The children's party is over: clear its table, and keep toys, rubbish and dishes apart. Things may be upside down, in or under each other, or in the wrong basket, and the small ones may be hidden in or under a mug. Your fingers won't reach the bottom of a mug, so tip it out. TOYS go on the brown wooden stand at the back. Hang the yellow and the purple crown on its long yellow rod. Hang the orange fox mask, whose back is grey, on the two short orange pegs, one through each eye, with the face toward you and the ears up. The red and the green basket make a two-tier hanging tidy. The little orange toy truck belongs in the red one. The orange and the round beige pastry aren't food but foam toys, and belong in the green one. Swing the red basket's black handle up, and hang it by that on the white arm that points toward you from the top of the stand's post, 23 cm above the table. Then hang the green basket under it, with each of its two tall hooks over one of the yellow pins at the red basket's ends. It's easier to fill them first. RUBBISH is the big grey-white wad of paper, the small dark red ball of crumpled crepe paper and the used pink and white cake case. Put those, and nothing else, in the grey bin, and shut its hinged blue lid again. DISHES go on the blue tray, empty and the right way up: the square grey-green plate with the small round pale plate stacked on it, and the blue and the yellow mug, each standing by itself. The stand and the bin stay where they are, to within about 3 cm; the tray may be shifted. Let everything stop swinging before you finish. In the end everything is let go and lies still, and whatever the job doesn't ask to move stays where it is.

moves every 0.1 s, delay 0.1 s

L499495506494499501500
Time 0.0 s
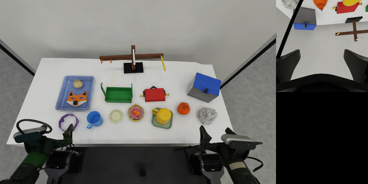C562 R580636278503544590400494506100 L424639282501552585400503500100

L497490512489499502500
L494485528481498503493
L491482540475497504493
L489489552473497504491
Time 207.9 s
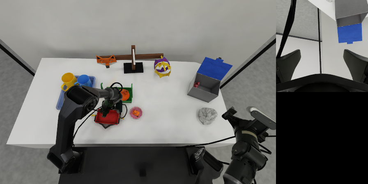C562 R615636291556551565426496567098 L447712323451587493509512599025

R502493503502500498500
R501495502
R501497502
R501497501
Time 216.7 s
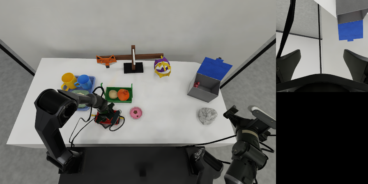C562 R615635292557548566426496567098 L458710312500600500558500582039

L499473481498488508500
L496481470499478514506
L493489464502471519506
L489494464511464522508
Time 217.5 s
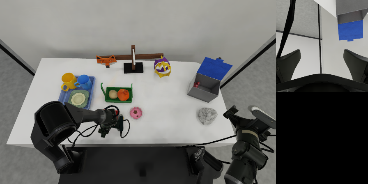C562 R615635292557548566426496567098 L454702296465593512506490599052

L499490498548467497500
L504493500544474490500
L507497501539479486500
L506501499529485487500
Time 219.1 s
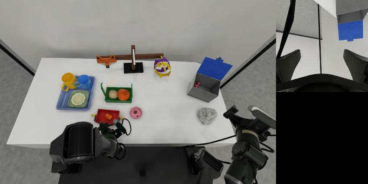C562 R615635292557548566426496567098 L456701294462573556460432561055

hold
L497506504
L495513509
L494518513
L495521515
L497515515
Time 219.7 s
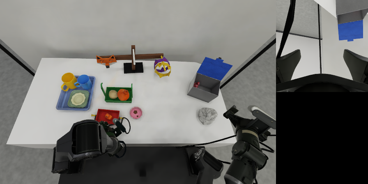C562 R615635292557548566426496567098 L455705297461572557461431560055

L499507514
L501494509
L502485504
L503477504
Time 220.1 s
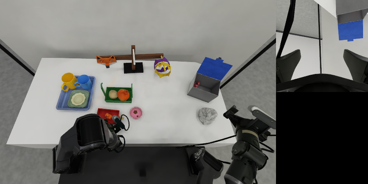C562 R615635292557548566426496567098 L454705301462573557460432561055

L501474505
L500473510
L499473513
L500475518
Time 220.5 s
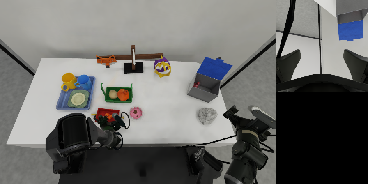C562 R615635292557548566426496567098 L454698303462573557461432562055

L503476522
L505480525
L505483527501500498500
L505488526
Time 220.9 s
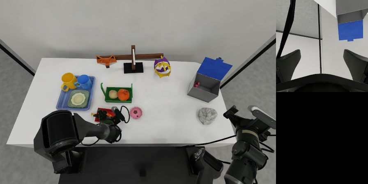C562 R615635292557548566426496567098 L454692309461573556461432562055

L505491524
L505488510
L504484495
L500489487497500498500
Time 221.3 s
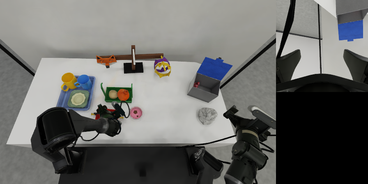C562 R615635292557548566426496567098 L454689314461573556460432561055

L495497483494498498500
L487513476486496497500
L485524471481494495500
L488530466477493490493
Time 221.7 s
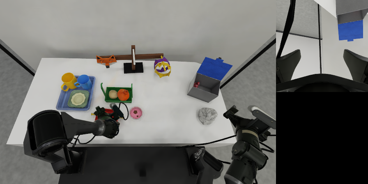C562 R615635292557548566426496567098 L451690307460579546457439567055

L491532464476492487493
L497530464477490482490
L503528465478489479493
L510524471483487475491
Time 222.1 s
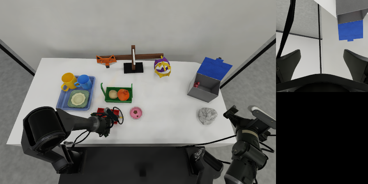C562 R615635292557548566426496567098 L446699296465591521443462573045

L515520477488485473494
L515514493497482470491
L514510507505478469493
L510504520512475470490
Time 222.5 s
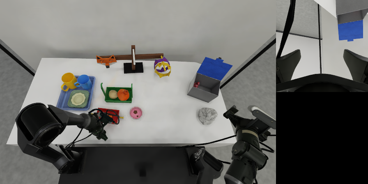C562 R615635292557548566426496567098 L447706287488599502423490562034

L507498528516473471493
L500491533520473475494
L496486535521473477500
L487484536523477485500
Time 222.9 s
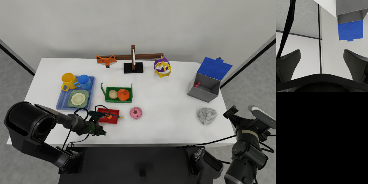C562 R615635292557548566426496567098 L447707293513598516406507534025

L480483536523479491500
L478484531520484497500
L478485525516488500500
L486489517511493500500
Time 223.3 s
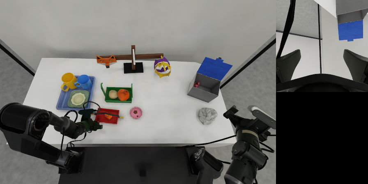C562 R615635292557548566426496567098 L442704301516591537402512513024

L494492512508497500500
L498493510506499500500
L500494509506500500500
L500494508505500500500
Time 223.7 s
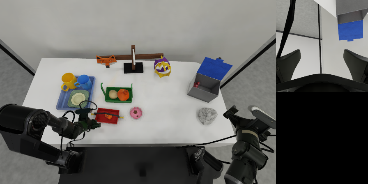C562 R615635292557548566426496567098 L439703303514590541401511509024

L501494508505500500500
L501495506504501500500
L501497505
L500498503
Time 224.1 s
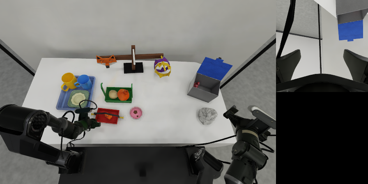C562 R615635292557548566426496567098 L439702304514588545401511509024

hold
hold
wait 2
L499506506
L499512513500502500500
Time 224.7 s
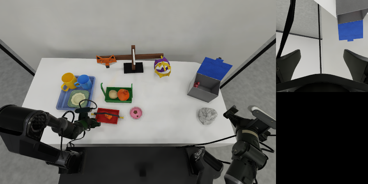C562 R615635292557548566426496567098 L439702305514588545401511509024

L501518515
L504520518
L504518516
L503515513
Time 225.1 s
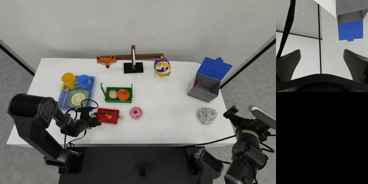C562 R615635292557548566426496567098 L439708308515589544401511511024

L502509510501499500477
L501504507501499500477
L500503504500499500491
L500503503
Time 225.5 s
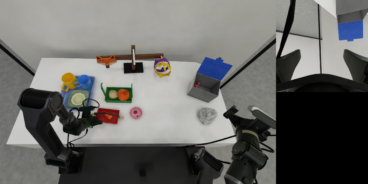C562 R615635292557548566426496567098 L440710310515588545401511512003

L500503503
L500502503
L500493503
L500485503
L500478502
L501474500
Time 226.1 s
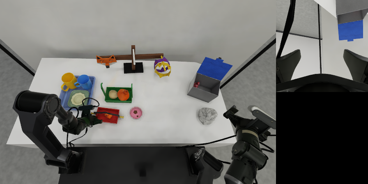C562 R615635292557548566426496567098 L439706311514588545401510511003

L501482500
L501491499
L502496500
L502497502
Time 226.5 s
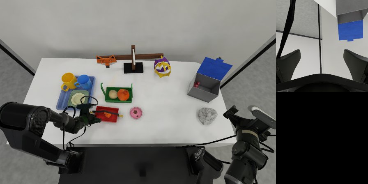C562 R615635292557548566426496567098 L439703310514589544401510511003

L502497502
L501497502
L501498501
hold
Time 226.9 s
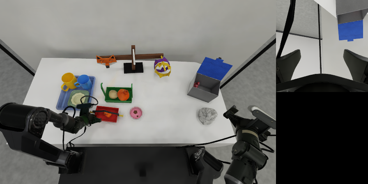C562 R615635292557548566426496567098 L439702310514588544401511511003

hold
hold
L503490502
L507479505
L512461508500499499498
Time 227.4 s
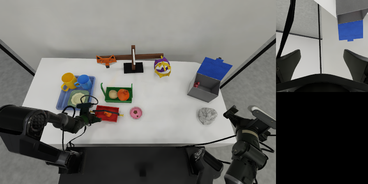C562 R615635292557548566426496567098 L440700311515588545401511511003

L516449510
L519441511
L520438512498498499498
L521440516498497500498
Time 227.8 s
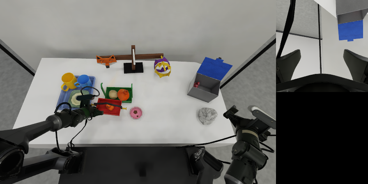C562 R615635292557548566426496567098 L446682316515587547401511511003

L523442520498497500498
L526449528498497499498
L528455533499497499498
L533471541
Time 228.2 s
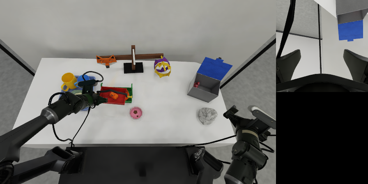C562 R615635292557548566426496567098 L455662325515587547401512508003

L535484545498497500498
L537499551
L538508553
L537516552499498500498
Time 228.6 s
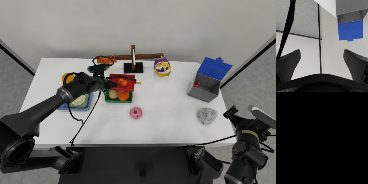C562 R615635292557548566426497567098 L467657341514587547401513506003

L536520550
L530520543
L525519537500499500498
L518514526
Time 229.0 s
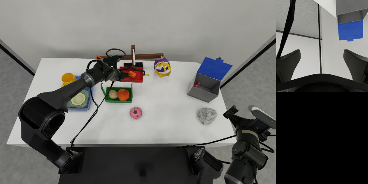C562 R615635292557548566426497567098 L479663358513588546401513504003

L514511520
L508507511
L504504505
L501502502
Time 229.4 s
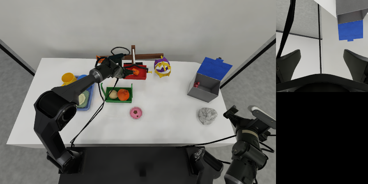C562 R615635292557548566426497567098 L483667363513588546401513503003

L501501501
L501501501
L501502501
hold
hold
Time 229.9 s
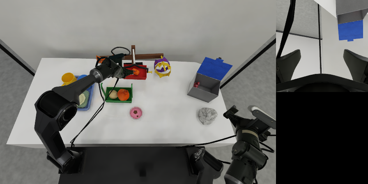C562 R615635292557548566426497567098 L483667364513588546401513503003

hold
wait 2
L499498506
L498497511
L497497517
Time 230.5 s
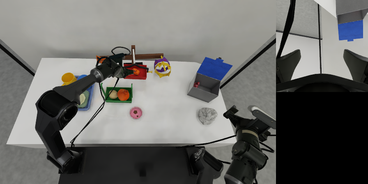C562 R615635292557548566426497567098 L483667365513588547401512503003

L495499521
L495501522
L495501522
L496507520
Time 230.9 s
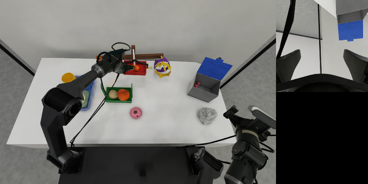C562 R615635292557548566426497567098 L483666373512587547401512503003

L496513518
L497517512
L498517507
L499509505
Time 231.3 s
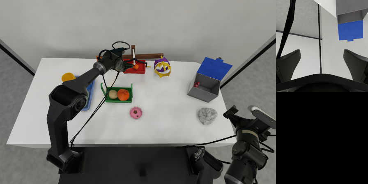C562 R615635292557548566426497567098 L482671377511588546401511503003

L500502504
L500499504501500498519
L500498503501500498519
L499498503501500498513
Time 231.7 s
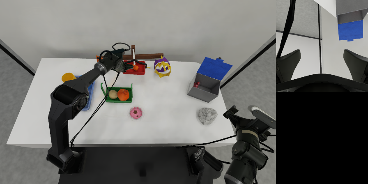C562 R615635292557548566426497567098 L482672377511588545401511503014

L499500502
L499500501
hold
hold
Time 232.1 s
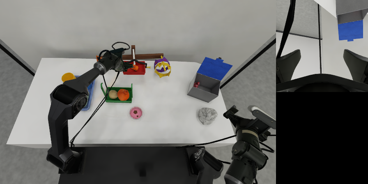C562 R615635292557548566426497567098 L482672378513588546401513503021

hold
hold
hold
hold
hold
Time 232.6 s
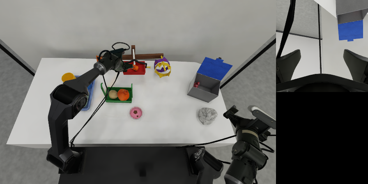C562 R615635292557548566426497567098 L482672378513588546401513503021

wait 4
R495503510500497505500 L498491496
R491506520499495511500 L497483491
R481512535497492520487 L490476489500499500500
R473517546495490527487 L484474487500498500500
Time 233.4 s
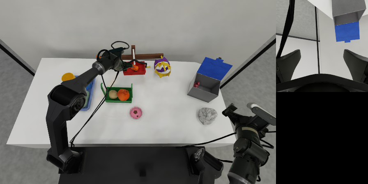C562 R614636296551553568423492564096 L481668377514587547401514503021

R464523550492490530484 L465474490500495501500
R459526550490490530490 L449474494501493501500
R452529546488491530485 L434473493502491501500
R448530543486492528489 L427471492503490501500
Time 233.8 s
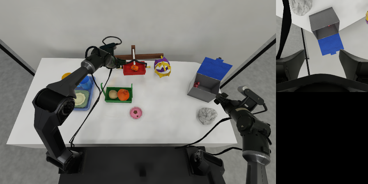C562 R603643313523571567421473556075 L470658375512586550401514498021

R443532537484493526485 L426471487505490501500
R441533533482494524490 L428470484506490501500
R438534526481495522486 L431471478506490501500
R436535521480495520490 L432472475506489502500
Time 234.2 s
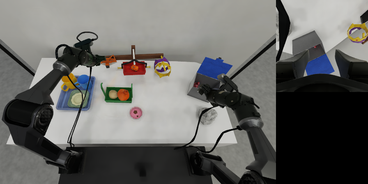C562 R585654327495585552426462555057 L444647370504583556402514486021

R434537515479496518485 L433475469506489502500
R433538510478496516489 L435477465507488503500
R433539503477497514485 L438479459507488504500
R433539498477497513490 L440481455507488504500
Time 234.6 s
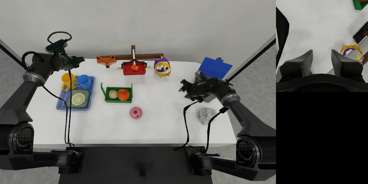C562 R563667333476592530430462560038 L421638359494578562404513474021

R433540491476498510490 L444483450507488505500
R434541487476498509494 L447486446507487505500
R436541480476498507500 L452489442506486506500
R438541475475498505500 L456492439506486507500
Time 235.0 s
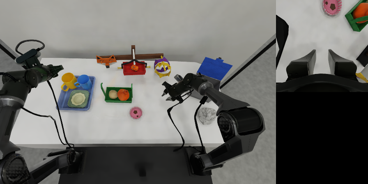C562 R539683332465594502431473567027 L400631339478571567410511459021

R441541470476498503500 L462496436506485508500
R444540466476499502500 L467500434506484508500
R453535466479499501500 L474504434506483509500
R460530467481499500500 L478507434505483510500
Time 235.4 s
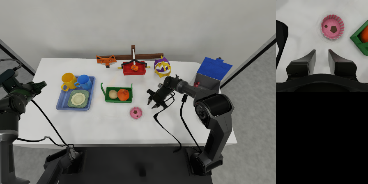C562 R523697324464591481429486569027 L389630319462564566417507445021

R471522473485500499500 L484510442504485510500
R478516477488500499500 L488511449502486510500
R488507484492501500500 L493510463501489508500
R494500490495501501500 L495509472501491506500
